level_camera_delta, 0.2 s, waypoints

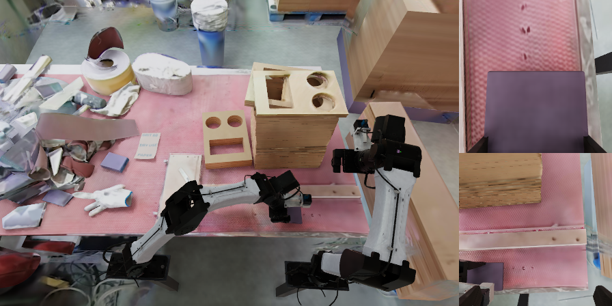R 372 669 396, 4 89 45, 100 -2 -5, 95. L 218 919 333, 48 87 -5, -6 -2 -100, 72. Camera 954, 1 84 54, 100 -1 0

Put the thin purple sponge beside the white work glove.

L461443503501500497495
